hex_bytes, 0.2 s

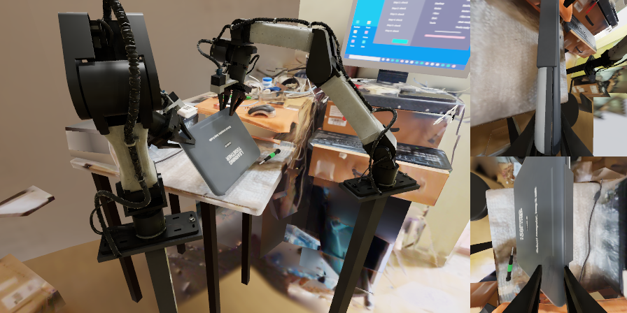R -27 253 771, -28 91 -30, -87 -10 49, 31. L -125 282 598, 68 65 34, 73 -58 -37, 26. Camera 421, 0 48 88, 100 0 0

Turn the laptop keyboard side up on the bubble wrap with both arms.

7CA8798857C68077E89ED7FC73180C75C809777C45
